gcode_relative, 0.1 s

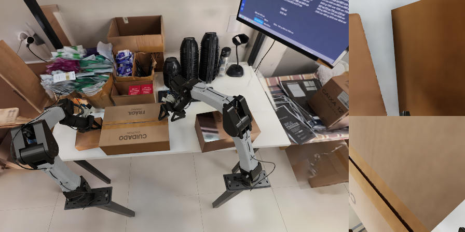R 318 -21 135, -24 64 -73, 27 -68 -69, 91. L 344 350 77, 15 -57 -81, -5 -82 57, 0. Camera -179 -32 907, 55 -3 -83, -10 -99 -3

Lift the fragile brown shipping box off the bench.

T1 G91 G1 X-0.3 Y0.2 Z-0.1 A0.0 B0.0 C0.0 S92.2
T2 G91 G1 X0.0 Y0.0 Z0.0 A-0.1 B0.1 C0.2 S0.0
